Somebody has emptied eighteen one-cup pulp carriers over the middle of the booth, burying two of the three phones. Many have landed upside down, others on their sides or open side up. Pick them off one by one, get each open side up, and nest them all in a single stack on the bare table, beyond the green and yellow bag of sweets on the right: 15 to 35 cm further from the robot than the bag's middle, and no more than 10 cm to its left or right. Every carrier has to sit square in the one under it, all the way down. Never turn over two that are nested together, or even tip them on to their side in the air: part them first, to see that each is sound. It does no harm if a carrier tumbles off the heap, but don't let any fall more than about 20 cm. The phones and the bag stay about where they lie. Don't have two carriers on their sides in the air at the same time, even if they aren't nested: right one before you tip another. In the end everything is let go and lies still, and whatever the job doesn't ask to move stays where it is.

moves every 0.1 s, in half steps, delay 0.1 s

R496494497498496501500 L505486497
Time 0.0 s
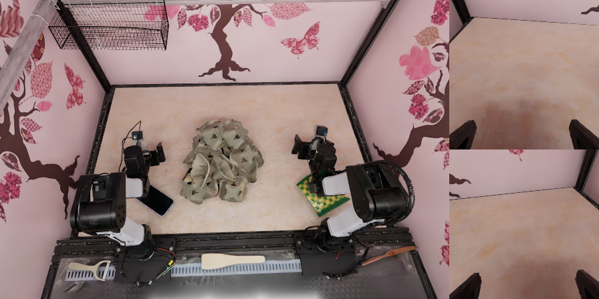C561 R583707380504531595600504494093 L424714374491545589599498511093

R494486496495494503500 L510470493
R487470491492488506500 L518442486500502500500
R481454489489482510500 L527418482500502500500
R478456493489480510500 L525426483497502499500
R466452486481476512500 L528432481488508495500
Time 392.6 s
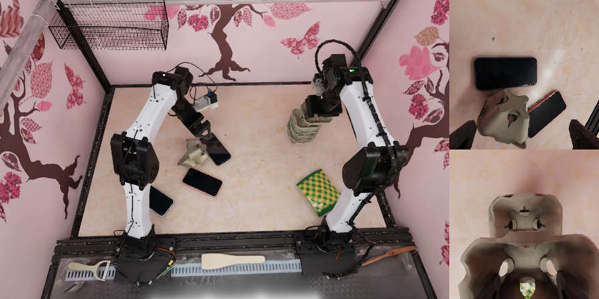C561 R580678384498597524600501507054 L481690375541591494552471420092

R499494476496500500507 L474556462490546539500
R498496483496500500507 L472554463490542537500
R500502487496500500507 L473550464485532532500
R500504491496500500507 L473550464485532532500
R499504494498500501507 L474552466486534534500
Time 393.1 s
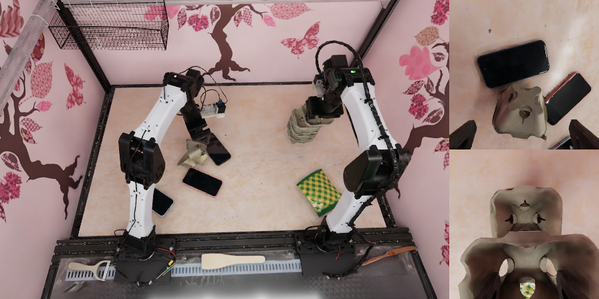C561 R580677381498597524600500507055 L480694374523597495534487407092

R498502496498500501507 L476546465483526529500
R499500498500500500507 L477544464481522525500
R498500501500500500507 L476544467481516523500
R499498503500500500507 L478542466479512520500
R501498502500500500507 L480540465478506518500
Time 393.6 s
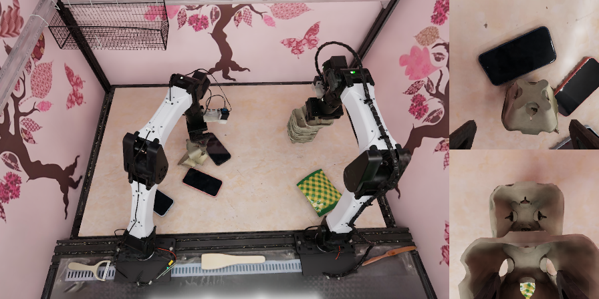C561 R580678380498597523600500508055 L479696374512599497521495402092

R501498502500500500507 L484540463478504514500
R499498503500500500507 L484538463477502512500
R500498504503500501507 L485538463475500513500
R500498504503500501507 L484536461474500511500
R500498504503500501507 L484534461476500510500
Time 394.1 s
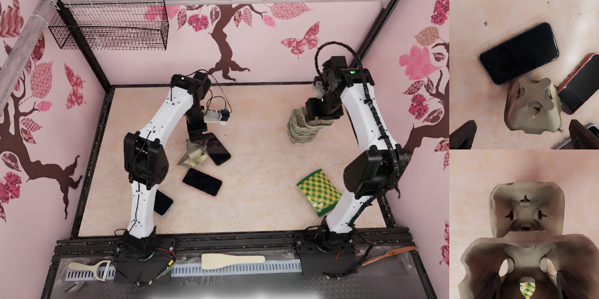C561 R580678380498598522600500508055 L479697375509600497519496402092

R500498504502500499507 L487526466479500508500
R500498504502500499507 L490512476488500506500
R500498504502500499507 L496500488493500504500
R500498504503500501507 L497498495
R500498504503500501507
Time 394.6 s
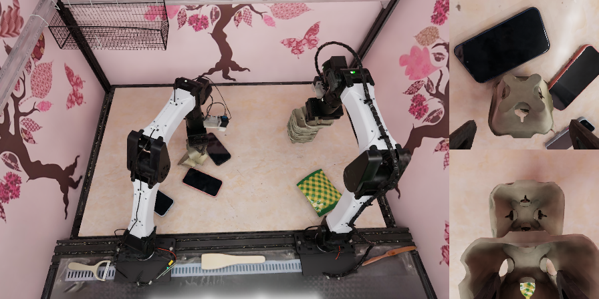C561 R580678380498598522600500508055 L477701370505599488519487403092

R500498504502500499507 L502496504
R501498502500500500507 L503494505
R500500500500500500507 L503494505
R500500500500500500507 L503496505
R500500500500500500507
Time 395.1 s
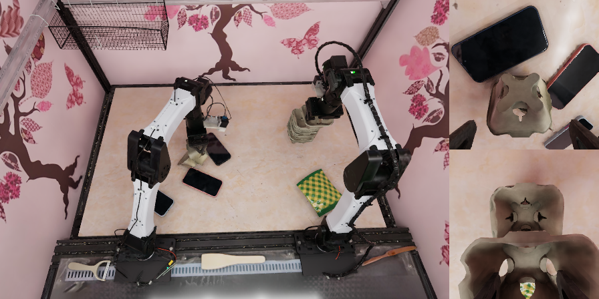C561 R580678381498597523600500508055 L477701370505599487519487403092

R500500500500500500507
R500500500500500500507
R500502500500500500507
R500506513500500500507 L500512500
R498510526500500500507 L500522500502498499500
R497526551500500500507 L501546497
R496546567497500499507 L502556495
R496554558495500498507 L504540500505498497500
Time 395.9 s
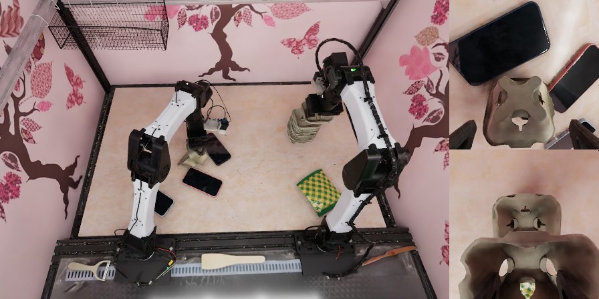C561 R580677385498597526600500508055 L477706369504599485519484403092

R497560542495500498507 L507524505509496495500
R498554526497500499507 L506514508511496495500
R499552521500500500507 L505512504509498495500
R499554512496500500507 L505502502507498496500
R499552507495500498507 L506492504509498495500
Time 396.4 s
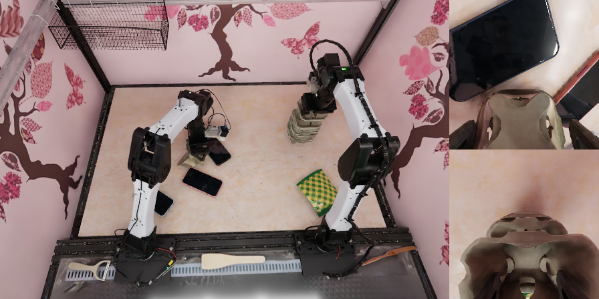C561 R579684392498597526600500508055 L477715368504599485519484403092

R498546505496500500507 L505490502507498496500
R499550503495500498507 L502490499505498497500
R500548500495500498507 L499488498504498495500
R500544500495500498507 L501488497
R499540498496500500507 L500488496504498495495
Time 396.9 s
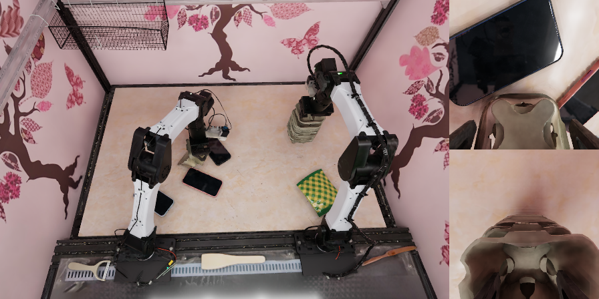C561 R579689393498597526600500508055 L477716369504599486519485403092

R499540498496500500507 L501486497504498495495
R500534496496500500507 L501486497504498495494
R500526496496500500507 L502480499505498497494
R500518496496500500507 L503480501505498497494
R500518496496500500507 L503486501503500496494
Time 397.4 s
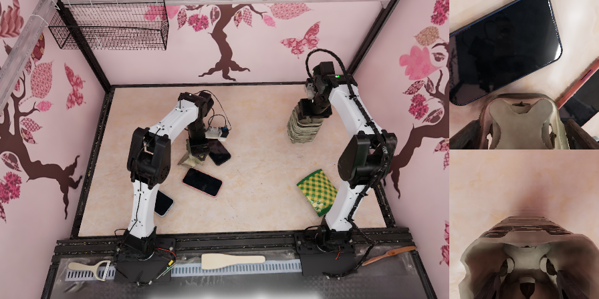C561 R579693393498597525600500508055 L477716369505599487520486403084

R499518494496500500507 L500496500499500498494
R500518496496500500507 L501504497497500499494
R499516494496500500495 L501506497498500501494
R500512496497500499495 L501506497498500501494
R501510497497500499494 L499506498498500501494
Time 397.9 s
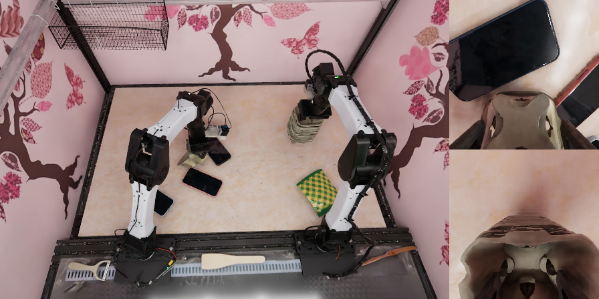C561 R579694392498597525600500508053 L478714369506599489520488403074

R499506498497500499494 L497506499498500501494
R500502500499500498494 L499506498498500501494
R500502500499500498494 L499504498498500501494
R500500500 L500500500500500500494
L500500500500500500494
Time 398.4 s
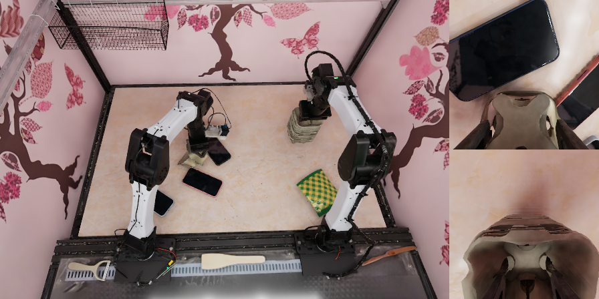C561 R579694392498597524600500508043 L478714369506599488520488403064

L500500500500500500495
L500500500500500500495
R500484500 L507492501500500500507
R500468500 L513484504
R497438499501502506500 L530466510
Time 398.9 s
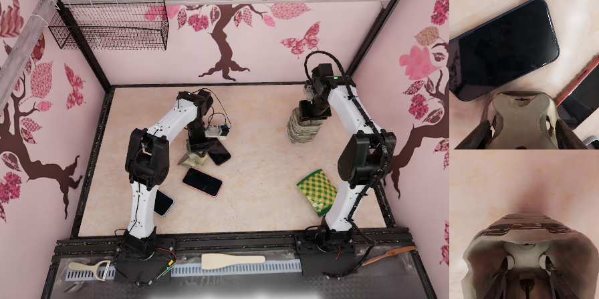C561 R579694392499597524600499508042 L478714369506599488520487403064

R494416496503506510500 L548450514
R484424486502512521500 L551450512499494498500
R474442475501520533500 L541458501495486498500
R460464462498524544500 L521466494495474494500
R447458458502528548500 L512466494497464490500
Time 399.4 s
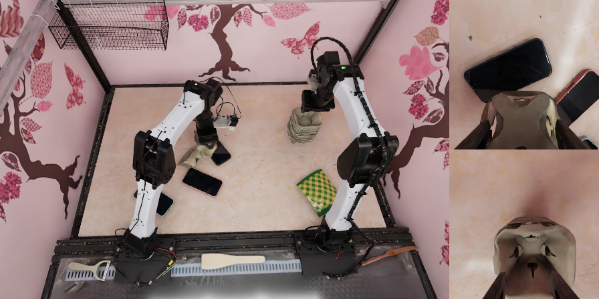C561 R577682393493596527600506503042 L487702372510599494521492403064

R438450453508530552500 L507466496502456486500
R431442457514532554500 L506452499506450481500
R422444461517532554500 L508438507512448476500
R410448465517532556500 L513432516515448472500
R406454465517530556495 L514440520514448470500
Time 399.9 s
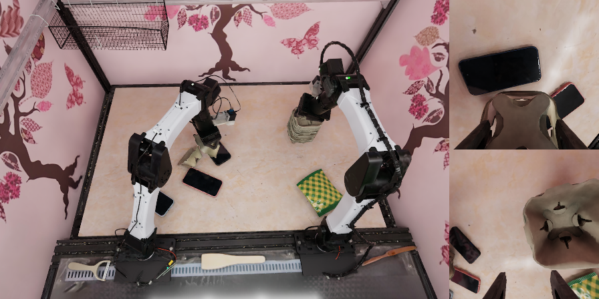C561 R567679383475592530594531484042 L488698370518598495545487412064

R405454468517532556495 L516450519511448469500
R432456485516524544494 L514464518511462477500
R433454487516524545494 L515464521510462475500
R429458484517526547494 L517460525512462471500
R442466483515520537494 L514464522511468477500
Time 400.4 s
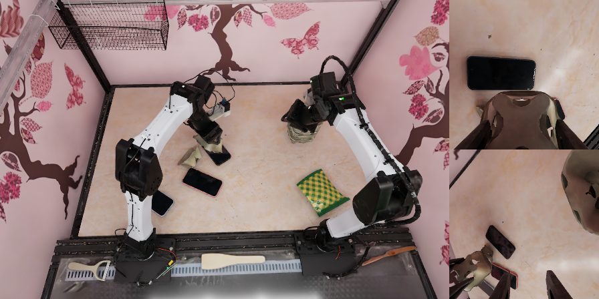C561 R553677375460583540580553471033 L490693369530595503565482426064

R432458481516520541500 L515458524511466474500
R430452486521526545500 L518456527511462469500
R444464488517520538500 L514464522511470474500
R442460487518524540500 L515462524511468472500
R443456493521530545500 L519458528512464467500
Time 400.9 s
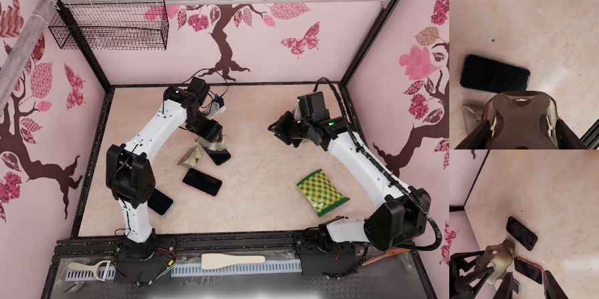C561 R540677367450573546564567464029 L491690369539592510576474441064

R435464482521534550500 L523460527510460461500
R430458482521534554500 L523456528509458460500
R441452494522538556500 L526452534509458455500
R447452502524542560500 L527452536508458453500
R458460506524542560500 L528456533507460452500
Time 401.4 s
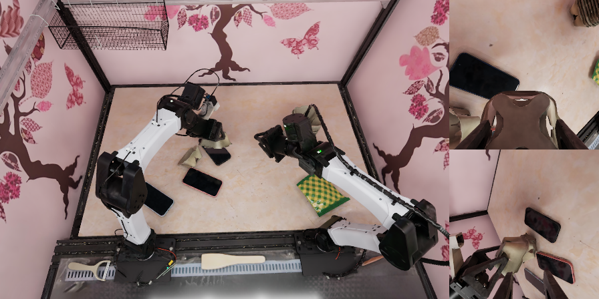C561 R527679359443559557542580458029 L493689369551584518583459461064

R466466508524540560500 L529454535507462452500
R480472517525536553500 L530452536506464450500
R489474522524530546500 L531450538505464448500
R494462523523522536500 L530450536504466446500
R497456524520516526500 L530450536501468445500
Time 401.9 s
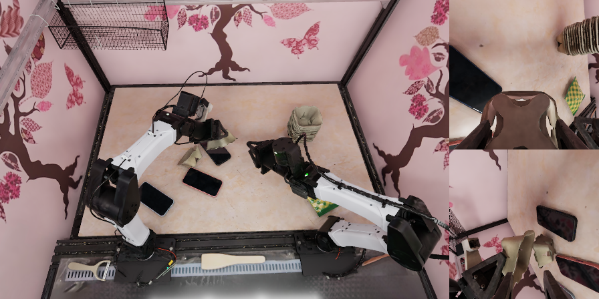C561 R522686356444545569517589456029 L496690369563573527577438485064

R497452520517510520500 L532446536501470445500
R498458514514506515500 L532444536503472445500
R498468510511504512500 L531444534502474443500
R500472509510502511500 L531440534501476441500
R501476506509502509500 L531438534500480442500
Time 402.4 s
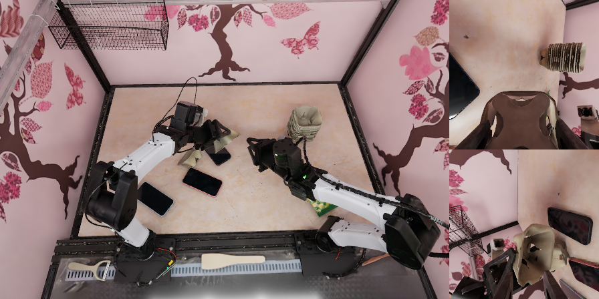C561 R521682359444537574508591460029 L500692370574559533560420508064

R502482504507502505500 L531434534500482442500
R502488504 L530436532499486440500
R503492501 L528444528495488442500
R502494499 L528450528492490441500
L527458527489492443500
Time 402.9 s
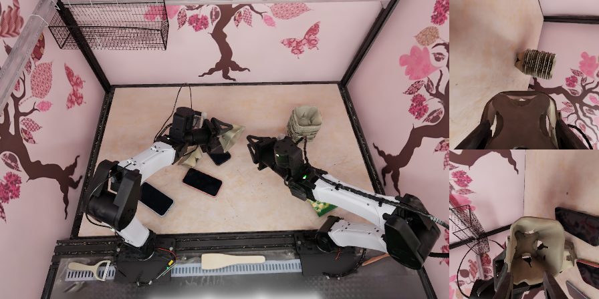C561 R521680359444533576505593463029 L505688372585539536532408524064

L526462525488496446500
L524460521489500447500
L519462520498500456500
L513468516503500467500
L509474513508500476500
